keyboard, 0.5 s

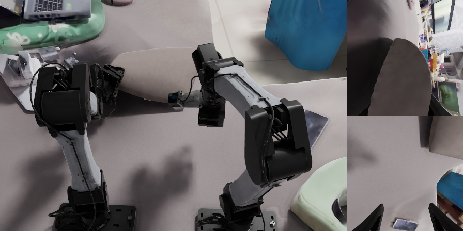R 104 747 647, 5 93 36, 10 -36 93, 77. L -174 769 810, 35 36 86, 36 -91 22, 59. Camera 871, 0 76 65, 100 0 0

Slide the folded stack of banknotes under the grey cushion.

R> x1 L> a1 f1 x24
